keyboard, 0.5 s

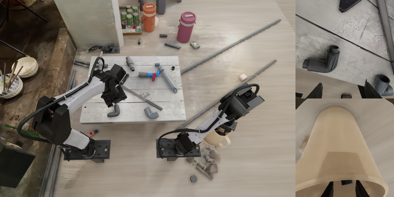R 462 990 316, 0 97 -23, 84 -12 -53, 31. L -143 797 404, 10 99 10, 86 -14 49, 58. Camera 1177, 1 88 47, 100 -2 0

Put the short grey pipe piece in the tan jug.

R> x3 L> a66 r6 w10 k3 q1 j6
